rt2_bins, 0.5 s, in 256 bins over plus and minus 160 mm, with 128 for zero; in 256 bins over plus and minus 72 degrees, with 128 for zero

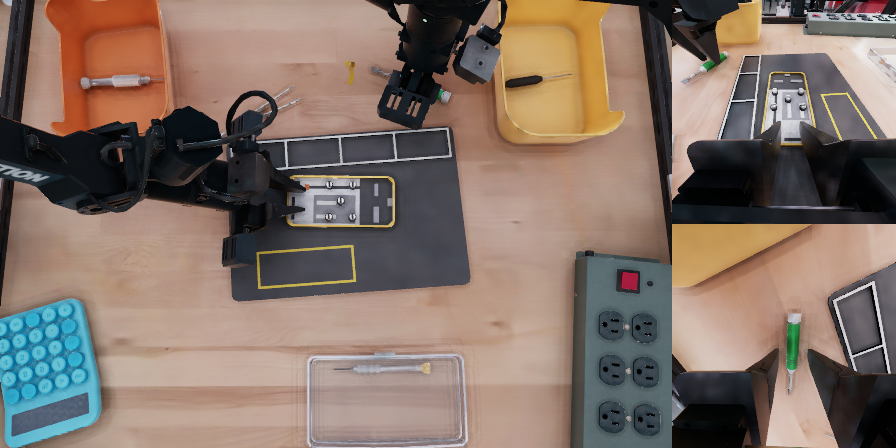R 210 -108 23, -2 -3 -100, -92 38 0, 33. L 54 51 23, -2 -81 -58, -100 2 1, 21. Camera -110 -5 699, 19 1 -98, 0 -100 -1

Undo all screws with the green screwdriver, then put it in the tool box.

0 128 128 124 128 128 129 255 129 129 121 128 128 128 190
